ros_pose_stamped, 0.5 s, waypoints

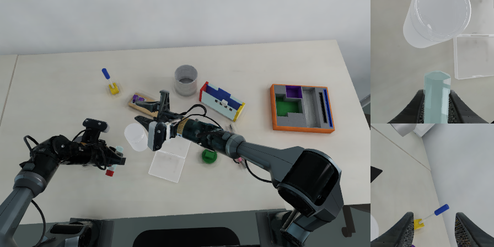R 321 113 227, 47 87 -18, 64 -19 74, 41. L 221 202 135, 19 -39 -90, -39 -87 29, 22. Camera 10 -5 860, 39 -1 -92, -5 -100 -1
right_pose: {position: {x: 0.3211, y: 0.1135, z: 0.2268}, orientation: {x: -0.437, y: -0.633, z: -0.636, w: 0.070}}
right_gripper: {position: 0.0412}
left_pose: {position: {x: 0.2208, y: 0.2020, z: 0.1345}, orientation: {x: 0.958, y: -0.181, z: 0.133, w: 0.177}}
left_gripper: {position: 0.0224}

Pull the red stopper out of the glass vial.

right_pose: {position: {x: 0.2914, y: 0.1151, z: 0.2361}, orientation: {x: -0.373, y: -0.658, z: -0.646, w: 0.107}}
right_gripper: {position: 0.0419}
left_pose: {position: {x: 0.2538, y: 0.1971, z: 0.1666}, orientation: {x: 0.952, y: 0.010, z: 0.131, w: 0.277}}
left_gripper: {position: 0.0000}
